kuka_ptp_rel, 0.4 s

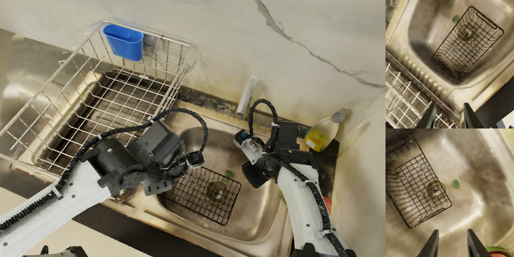R joints -6 79 53 -46 -15 -42, 293 -216 243, 32 23 -92, 62 -78 2, 34. L joints -44 80 74 -61 -4 31, 237 19 332, 33 -21 -92, -92 -31 -25, 35. Camera 0 -60 948, 51 3 -86, 5 -100 0

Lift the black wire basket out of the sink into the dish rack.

R: PTP_REL {A1 1.59, A2 5.31, A3 -1.87, A4 5.29, A5 -0.73, A6 -4.73}
L: PTP_REL {A1 0.04, A2 4.14, A3 -6.63, A4 9.00, A5 2.92, A6 9.99}
L: GRIP(33.6)
